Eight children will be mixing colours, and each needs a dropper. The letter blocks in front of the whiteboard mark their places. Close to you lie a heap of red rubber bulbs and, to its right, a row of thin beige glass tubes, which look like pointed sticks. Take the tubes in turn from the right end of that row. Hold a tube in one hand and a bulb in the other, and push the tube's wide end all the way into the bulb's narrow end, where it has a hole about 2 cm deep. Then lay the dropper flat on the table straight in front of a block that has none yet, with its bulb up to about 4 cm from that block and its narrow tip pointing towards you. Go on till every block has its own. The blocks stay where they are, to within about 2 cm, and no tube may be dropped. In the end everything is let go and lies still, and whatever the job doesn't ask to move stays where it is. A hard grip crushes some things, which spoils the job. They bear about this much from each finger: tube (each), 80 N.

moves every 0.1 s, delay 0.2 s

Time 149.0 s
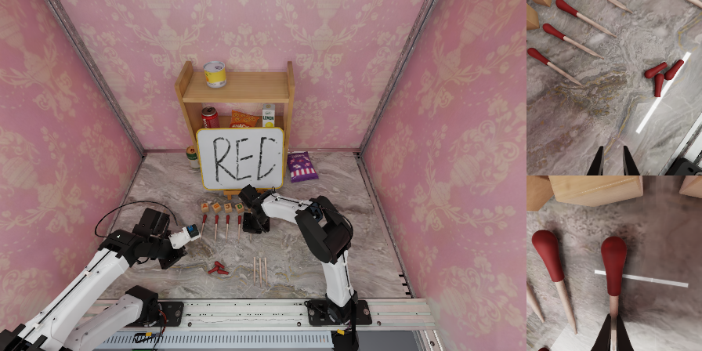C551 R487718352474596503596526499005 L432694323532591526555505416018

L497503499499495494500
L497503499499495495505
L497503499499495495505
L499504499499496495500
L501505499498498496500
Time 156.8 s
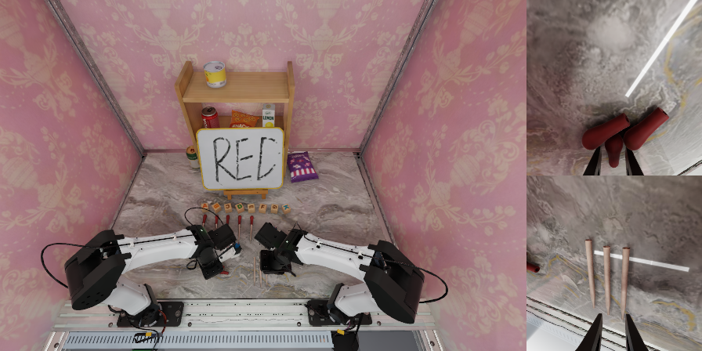C551 R502710312468595499595532504021 L454718315499600498548499412022

L497506498500500500495
L497505498500500500495
L497505498500500500494
L497505498500500500494
L497504498500500500494
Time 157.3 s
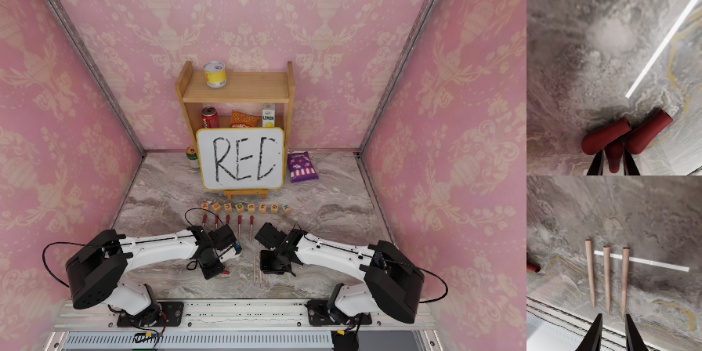C551 R502710312468595499595532504021 L455719315500600499548499412017

L497504497500500500495
L496504497499500501495
L496504497499500501495
L496504497499500501507
L496503497
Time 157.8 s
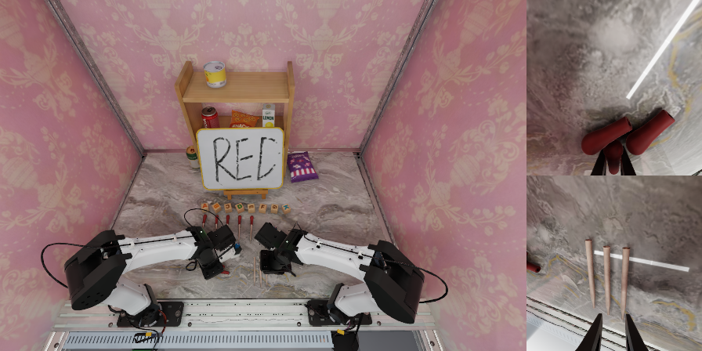C551 R502710312468595499595532504021 L455719315500600500548500412012

L496501497
R500501500501500497500 L496494497
R500503500501500495500 L497486497
R500507500500500488500 L498475498497495497500
R501513500500500481500 L500465500496491493500
R504517500500501476500 L507460506496486487500
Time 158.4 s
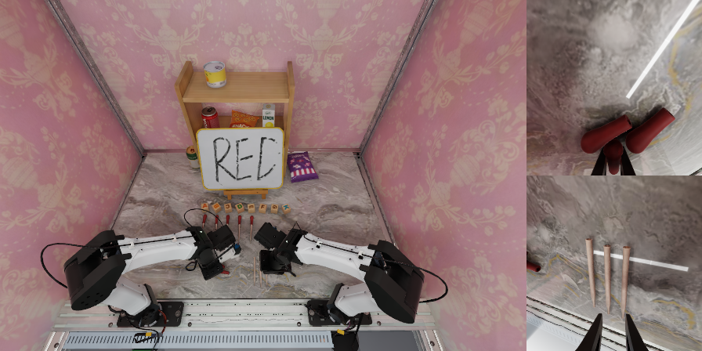C551 R502710312470596498595530505021 L453718314499600499548499412012

R508519500501501474500 L509461510494481485500
R511516500502502477500 L512468513492480484500
R512513500502501481500 L516473516492480484500
R512508500502501487500 L521477519492480483500
R511505500501501491500 L524481522493480482500
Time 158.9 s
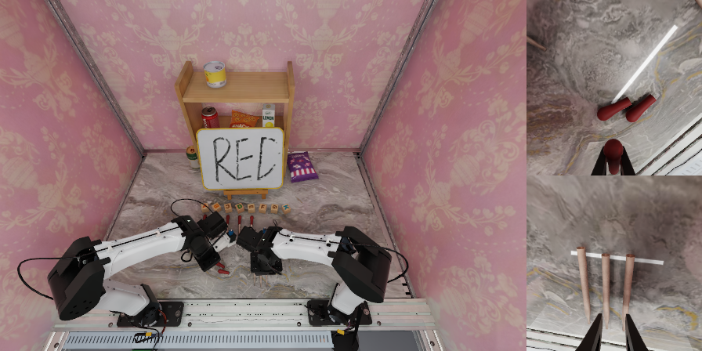C551 R500714312493600498600507506021 L456707319515599495563486424012

R509504500501501493500 L525485525492479481500
R507504500501500494500 L526487527493479481500
R505504500500500496500 L528485530493479480500
R503503499 L530483532494479479500
L530483533495479479500
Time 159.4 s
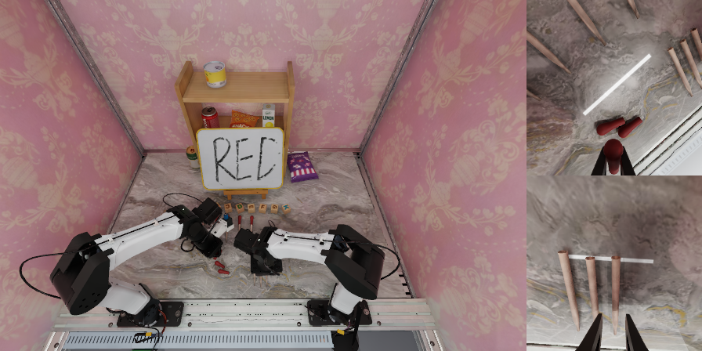C551 R502715312500600499600500505021 L461704326533594491576468444012

L530483533495479479500
L530482534495479479500
L528482534496480480500
L523483529497484483500
L521483526498487485500
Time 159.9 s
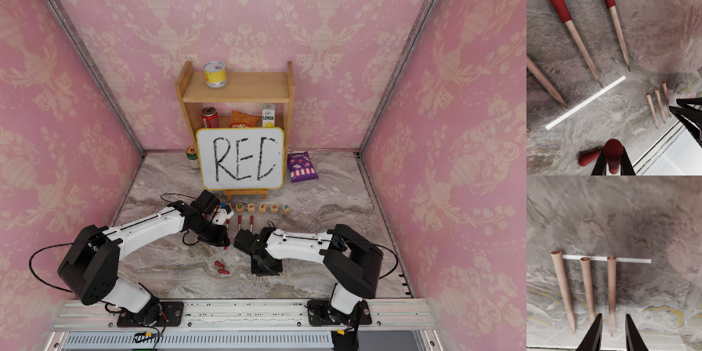C551 R503716312501600499600499505021 L469703335552585495580449468012

L518484523498488487500
L516485522499489488500
L514486521499490489500
L512487518500492490500
L510489516500494492500
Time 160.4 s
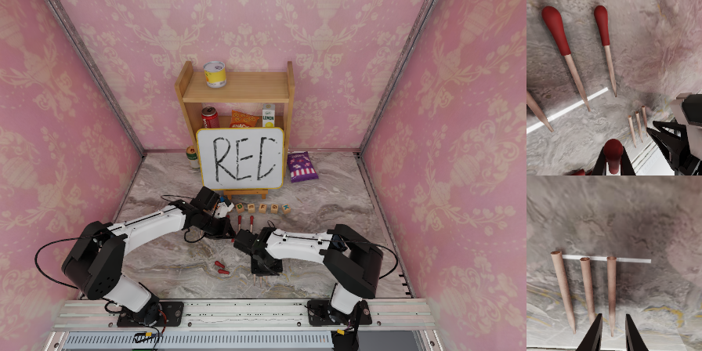C551 R503716312501600499600499505021 L474701341562579500577440481012

L510490516500495493500
L509491516500496494500
L508490515500497494500
L507487514502498494500
L507486514503498494500
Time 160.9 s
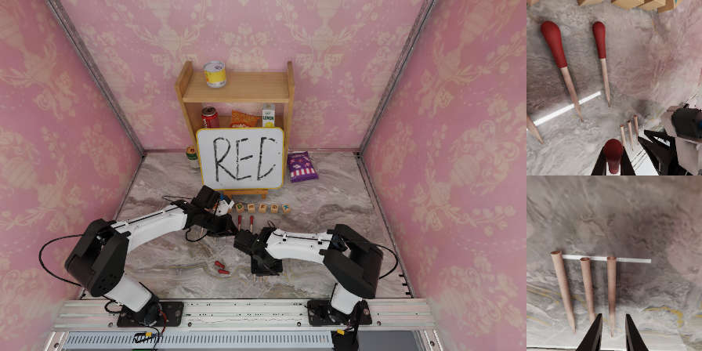C551 R503716312501600499600499505021 L476702343564577501576437487012

L506486513503499495500
L506487512503499495500
L505487511503499495500
L504489509502499496500
L503493506
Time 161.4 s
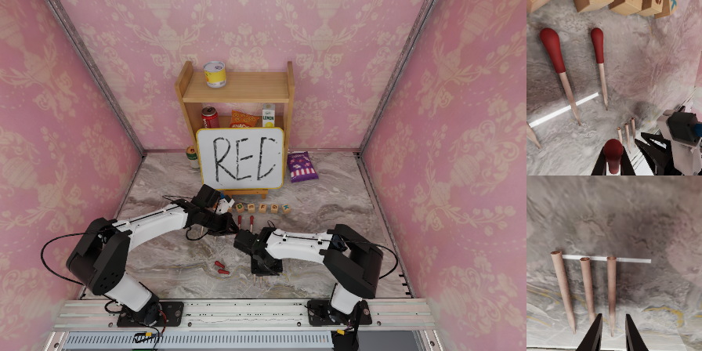C551 R503716312501600499600499505021 L477700345566575503575435487012

L502496503
hold
hold
hold
hold
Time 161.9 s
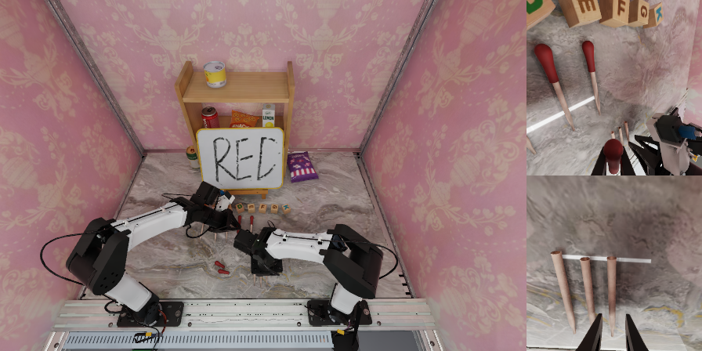C551 R503716312501600499600499505021 L478698346568573504573433487012

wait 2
R500504500 L500501499499498499500
R501509499 L500501500499496498500
R501510499 L500501499497492494500
R500510500 L499501498496488491500
R498507501 L499498498495485488500
R497506501 L502491501497484485500
R498505501 L504486504499486486500
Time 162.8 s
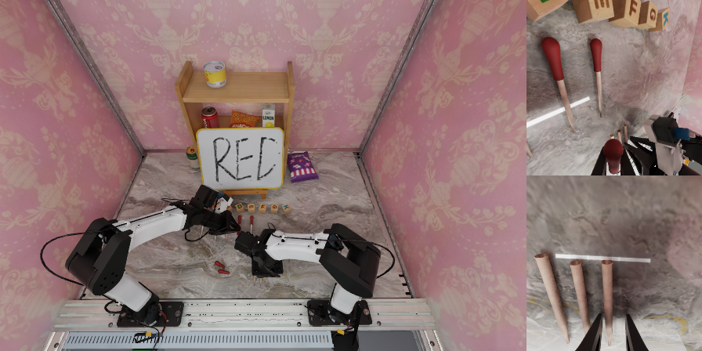C551 R503719312502600498600498505021 L477701345571570507571429498012

R498505501 L504486505500489488500
R498505500501500500495 L504487505501493492500
R499505500501500500495 L503489504502496494500
R499505501501500500494 L501491501502498496500
R501505501501500500494 L500493499502499498500
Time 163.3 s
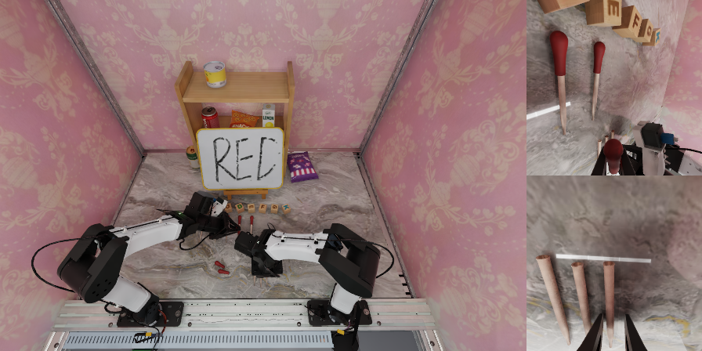C551 R503719312501600499600499505017 L478700347577563515562422509012

R502505500500500499494 L499495498
R503505500500500499495 L499495499
R504505500500500498495 L500498499
R504505500500500498495
R504505500500500498495
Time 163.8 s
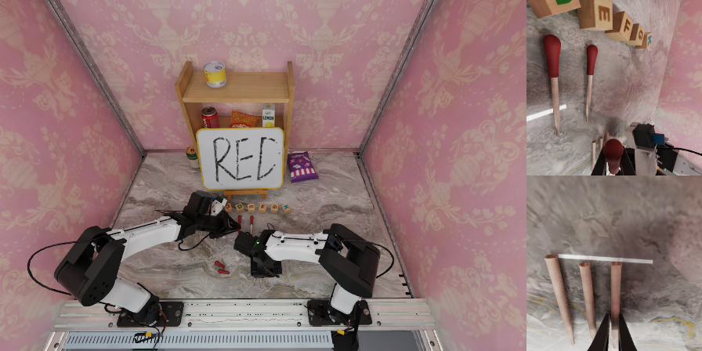C551 R502719312500600499600500505006 L478698347578561517560420509012

R504505500
R504504500
R504504500500500498507
R504503500
R503502500
R503493500 L501500501
R503485501 L502501501500499499500
R503476502499497504500 L506501503499497498500
R502466503498493509500 L509502505498495496500
R499458507497489517500 L515504506497493495500
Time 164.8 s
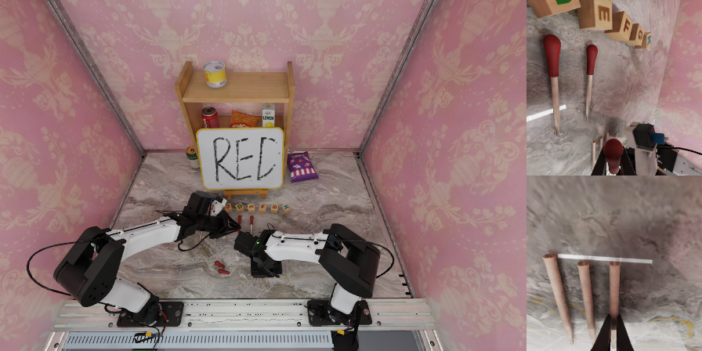C551 R503718311501600498600499506005 L478698347578560517559420509012

R499456510496486520500 L518507506496491493500
R501462514495483521500 L521509506496489493500
R501468516495481521500 L521509507495488492500
R498472520495480522500 L520505508497489493500
R494473521496479524500 L518504509498490493500
